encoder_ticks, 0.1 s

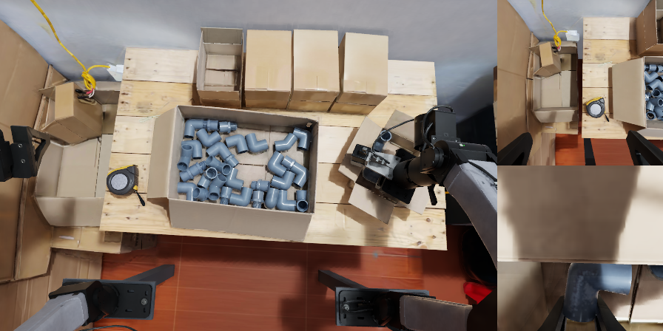R joints -4 95 58 -51 -6 -68, 282 -310 22, 2 11 -99, 90 -44 -3, 26. L joints 11 76 100 -83 6 10, 280 352 301, 50 0 -86, 0 -100 0, 92. Camera 154 -2 753, 21 0 -98, 3 -100 0
1998,3133,2712,1464,1985,1271,26,2177,2917,3185,1102,2117,2163,92

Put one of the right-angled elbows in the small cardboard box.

2000,3134,2706,1468,1969,1274,21,2177,2917,3185,1102,2117,2163,92
